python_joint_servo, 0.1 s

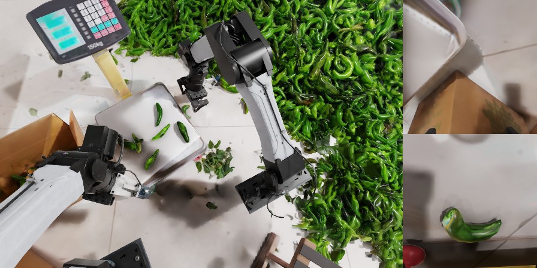R joints 4 143 90 -38 -15 92, 420 -180 77, -2 26 -96, -100 -3 2, 94. L joints -31 84 41 -46 -10 100, 201 164 211, 11 14 -98, -75 66 2, 52. Camera -1 -19 830, 34 -17 -93, -46 -89 -1
right.servo_j([0.062, 2.489, 1.566, -0.657, -0.264, 1.601])
right.gripper.move(0.094)
left.servo_j([-0.541, 1.468, 0.713, -0.796, -0.175, 1.746])
left.gripper.move(0.052)

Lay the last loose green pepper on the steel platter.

right.servo_j([0.071, 2.510, 1.572, -0.642, -0.264, 1.594])
right.gripper.move(0.089)
left.gripper.move(0.053)
